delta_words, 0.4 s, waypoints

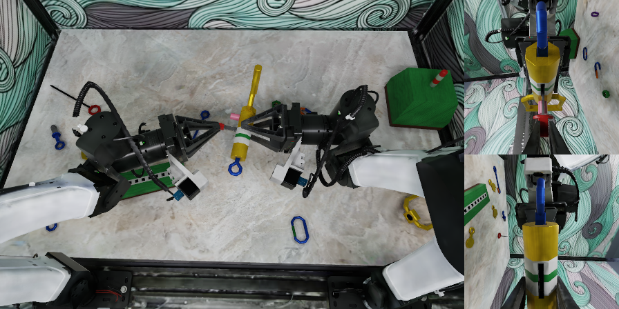R 23 491 282, -100 -3 1, 3 -99 -11, 28. L -45 488 282, 94 1 33, -5 99 11, 9. Camera 698, -2 91 42, 100 2 0

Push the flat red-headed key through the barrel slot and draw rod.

R left 5 near 9 cw 4 tipleft 1 close 28 L left 6 up 4 away 10 tipaway 1 ccw 2 close 9
